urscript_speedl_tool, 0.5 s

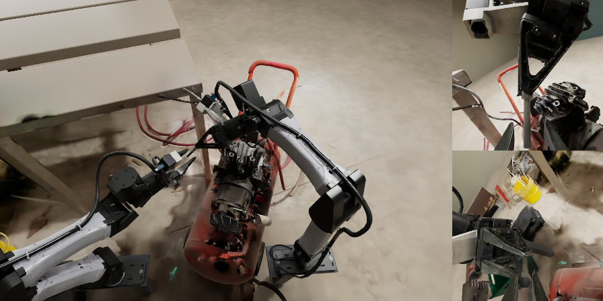R -73 586 418, -88 47 -13, 23 63 74, 12. L -109 614 396, 73 -3 68, 65 33 -69, 27. Camera 1363, 0 83 56, 100 0 0

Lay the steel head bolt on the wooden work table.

speedl(in_tool([0.000, 0.000, 0.000, 0.00, 0.00, 0.00]), a=5) # right
rq_move(243) # right
speedl(in_tool([0.001, -0.004, 0.000, 0.02, 0.00, 0.00]), a=5) # left
rq_move(255) # left
